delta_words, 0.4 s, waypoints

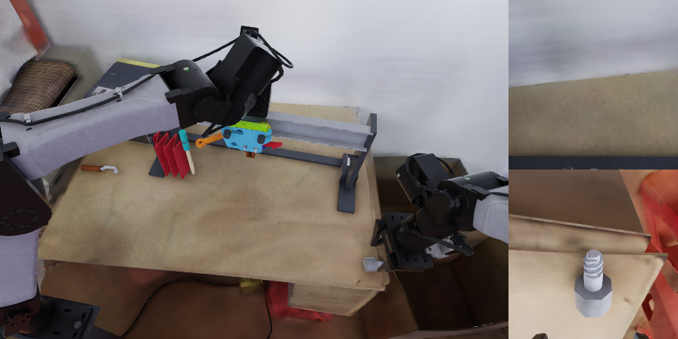R 254 612 225, -25 97 -1, 5 1 -100, 50. L -7 424 502, 18 53 83, 98 1 -21, 24. Camera 673, 0 81 58, 100 0 0

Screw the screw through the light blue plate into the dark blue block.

R left 11 down 39 away 1 tipaway 0 close 1 L right 2 near 3 tipleft 1 close 14
